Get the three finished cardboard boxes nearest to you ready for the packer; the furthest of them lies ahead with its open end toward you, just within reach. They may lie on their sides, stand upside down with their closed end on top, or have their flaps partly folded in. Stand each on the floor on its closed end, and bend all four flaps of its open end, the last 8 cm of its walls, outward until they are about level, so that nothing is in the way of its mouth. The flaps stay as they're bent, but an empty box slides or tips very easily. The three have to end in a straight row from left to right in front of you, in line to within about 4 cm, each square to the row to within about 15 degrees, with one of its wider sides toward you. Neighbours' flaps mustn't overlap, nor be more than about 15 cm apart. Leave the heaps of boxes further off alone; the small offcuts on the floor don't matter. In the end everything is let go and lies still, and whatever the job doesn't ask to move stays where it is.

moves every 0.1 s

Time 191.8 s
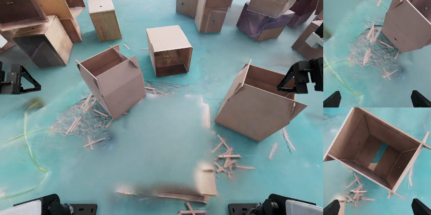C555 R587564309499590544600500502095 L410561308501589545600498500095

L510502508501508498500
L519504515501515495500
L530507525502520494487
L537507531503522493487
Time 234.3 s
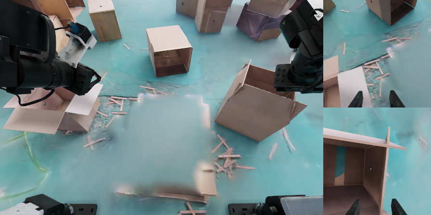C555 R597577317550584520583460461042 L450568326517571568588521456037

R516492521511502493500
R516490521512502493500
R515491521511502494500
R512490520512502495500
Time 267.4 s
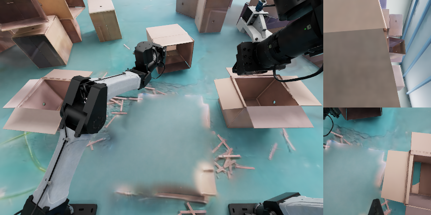C555 R551564326485584552598506519000 L504590405546499589502400498003

L501507498
L501489499
L501471499
L497455485491501500498
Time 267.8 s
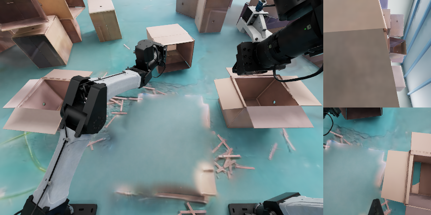C555 R551564326485584552598506519000 L505589406546503589504400501003

L492442471486502499498
L486432457482502497498
L486434467490501496498
L487433465490501494498
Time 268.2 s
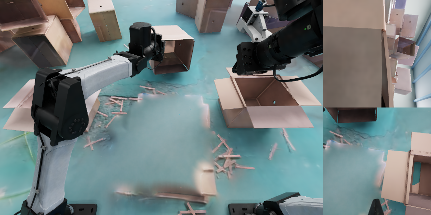C555 R551564326485584552598506519000 L502578396546521586505402521003

L488443461487502494498
L487449453481503494498
L487445449481504493498
L488442449482504492498
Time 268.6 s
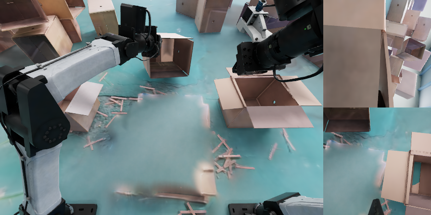C555 R551564326485584552598506519000 L498571385547540579504410543003

L491448460487503492498
L491455463488503492498
L491461465489502493498
L491461467489502493498
